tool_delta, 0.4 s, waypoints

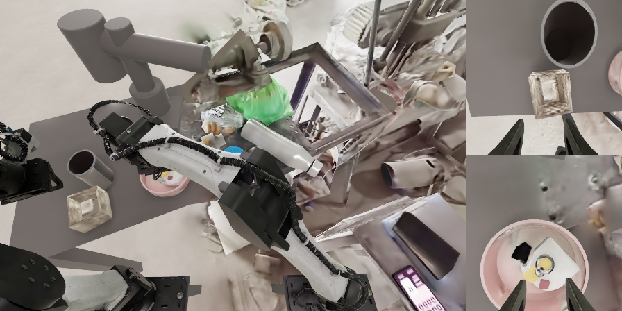R -206 530 304, -10 92 38, 98 2 21, 41. L -437 447 192, -8 97 24, 95 0 32, 41. Camera 623, -1 85 53, 100 1 0

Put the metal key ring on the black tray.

R496501505497500500499 L499501499500499500499
